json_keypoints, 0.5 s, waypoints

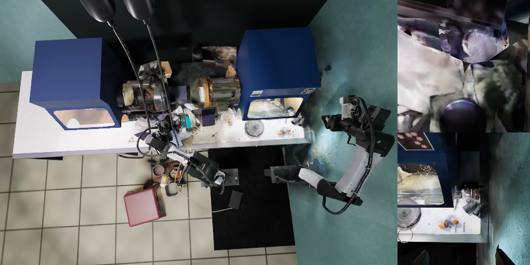R 261 -266 351, 55 1 -83, 0 -100 -1, 59. L 303 545 55, 68 19 -71, 27 -96 1, 58. Camera 74 336 1190, 18 -1 -98, -6 -100 0
{"right": {"points": [194.8, -267.1, 451.2, 261.2, -226.7, 351.7, 261.5, -305.6, 351.1]}, "left": {"points": [220.8, 522.3, 139.8, 313.4, 507.3, 55.4, 291.9, 582.6, 54.7]}}

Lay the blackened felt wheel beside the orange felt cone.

{"right": {"points": [194.4, -266.4, 451.4, 261.1, -226.1, 351.8, 261.2, -306.2, 351.7]}, "left": {"points": [220.4, 522.5, 133.9, 312.1, 508.1, 48.4, 289.8, 583.3, 47.7]}}
